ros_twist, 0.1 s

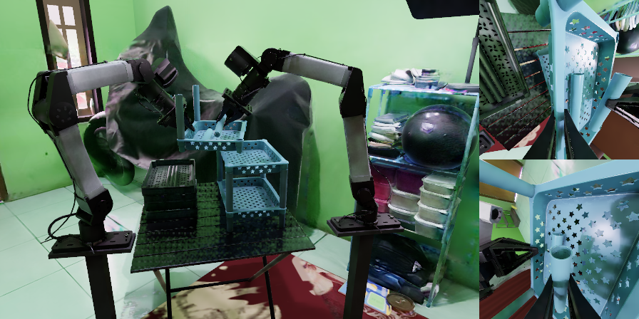R 163 25 306, 26 58 -77, -3 -79 -61, 19. L 181 124 280, 9 -65 -75, -15 -76 64, 12. Camera -832 102 504, 94 -13 -31, -13 -99 0

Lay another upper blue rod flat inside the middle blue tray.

right_twist: {linear: {x: 0.014, y: 0.012, z: -0.052}, angular: {x: -0.03, y: 0.25, z: -0.02}}
right_gripper: {position: 0.000}
left_twist: {linear: {x: 0.000, y: 0.000, z: 0.000}, angular: {x: 0.00, y: 0.00, z: 0.00}}
left_gripper: {position: 0.000}
